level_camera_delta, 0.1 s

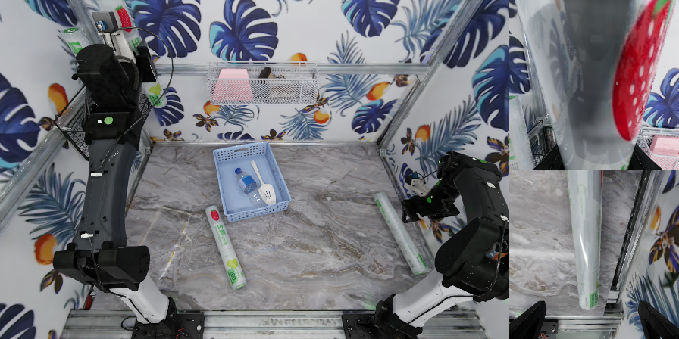R 534 660 339, 8 100 -3, 99 -7 12, 90. L -286 233 563, -14 -19 97, 99 1 14, 48. Camera 808, 0 78 63, 100 0 0

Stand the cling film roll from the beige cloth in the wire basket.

R501501495498500500501 L492502509495498497457
